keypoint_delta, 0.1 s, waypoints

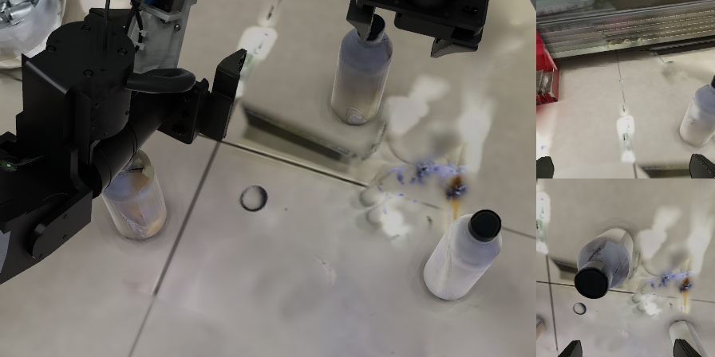R 122 561 401, -5 99 9, 97 7 -24, 63. L -69 556 393, 40 36 84, 89 6 -45, 92. Camera 751, 0 91 42, 100 0 0

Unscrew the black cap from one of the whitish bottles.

R496499502505499505496499505 L530513498498498504496499500
